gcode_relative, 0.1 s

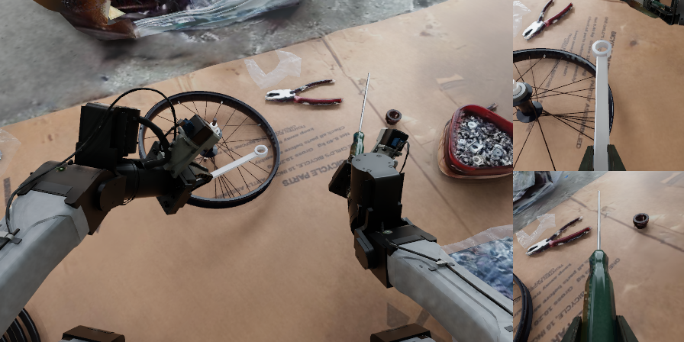R 345 -212 126, 87 -16 -47, -31 -92 -25, 29. L 287 77 179, 40 -64 -66, -83 -56 4, 12. Camera -1 -5 697, 50 -1 -87, -1 -100 1

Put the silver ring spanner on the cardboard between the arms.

T1 G91 G1 X-0.3 Y-2.1 Z-5.7 A-1.6 B-0.5 C0.9 S0.0
T2 G91 G1 X-11.4 Y-3.8 Z-6.6 A0.1 B0.0 C-1.6 S0.0
